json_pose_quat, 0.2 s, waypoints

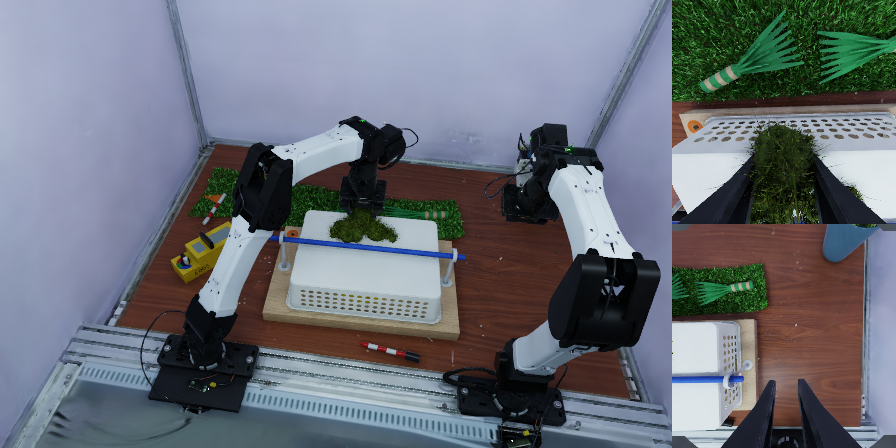R 292 -294 225, 43 0 -90, 0 -100 0, 26. L 359 31 128, 16 0 -99, 0 -100 0, 54. Camera -440 -13 882, 70 9 -71, 15 -99 1
{"right": {"position": [0.292, -0.294, 0.225], "rotation": [0.001, -0.975, 0.000, -0.222], "gripper": 0.026}, "left": {"position": [0.359, 0.031, 0.128], "rotation": [0.002, 0.997, -0.001, 0.078], "gripper": 0.054}}

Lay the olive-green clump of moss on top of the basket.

{"left": {"position": [0.359, 0.033, 0.133], "rotation": [0.001, 0.996, 0.003, 0.085], "gripper": 0.048}}
